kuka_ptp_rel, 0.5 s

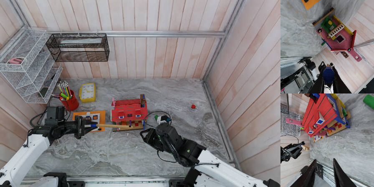R joints 51 48 36 -25 2 71, 189 -90 187, 55 59 -59, -12 -64 -76, 38. L joints -2 62 41 -31 51 -91, 246 160 184, 35 -80 -49, 79 -4 62, 19. Camera -124 -62 877, 64 -1 -77, -1 -100 0

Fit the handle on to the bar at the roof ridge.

R: PTP_REL {A1 -16.71, A2 13.00, A3 8.34, A4 -13.45, A5 -9.10, A6 -26.92}
R: GRIP(38.0)
L: PTP_REL {A1 -0.06, A2 -0.19, A3 -0.10, A4 0.15, A5 -0.11, A6 -0.21}
L: GRIP(7.0)
